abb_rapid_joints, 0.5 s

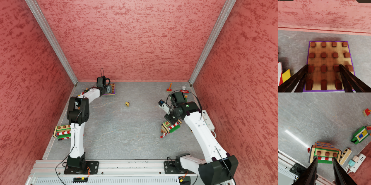R joints 14 70 70 -70 -1 -31, 248 -239 192, 32 10 -94, 68 -71 16, 37. L joints -8 134 102 -14 -9 -9, 604 250 51, 69 7 -72, 9 -100 -1, 77. Camera -122 -36 893, 63 -1 -77, -1 -100 1
T_ROB_R: MoveAbsJ [13.6,69.9,70.0,-70.1,-1.2,-30.9], vmax, fine, tool0;
T_ROB_R: g_MoveTo 36.9;
T_ROB_L: MoveAbsJ [-7.9,133.9,101.5,-14.4,-9.4,-8.6], vmax, fine, tool0;
T_ROB_L: g_MoveTo 77.0;

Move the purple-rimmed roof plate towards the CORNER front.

T_ROB_R: g_MoveTo 36.7;
T_ROB_L: MoveAbsJ [-6.0,114.5,88.3,-20.0,-5.1,-4.7], vmax, fine, tool0;
T_ROB_L: g_MoveTo 62.9;
